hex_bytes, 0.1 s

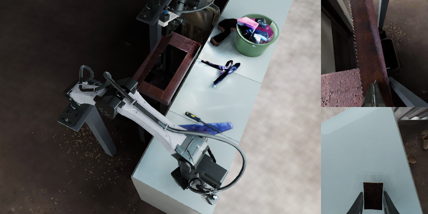R 103 837 154, 5 99 -12, -78 -4 -63, 28. L 46 822 788, -37 80 -47, -79 0 61, 0. Camera 876, 1 89 45, 100 -1 0

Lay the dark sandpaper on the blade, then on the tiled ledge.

74C7716F18238447BCCF3800800800800800800FFF
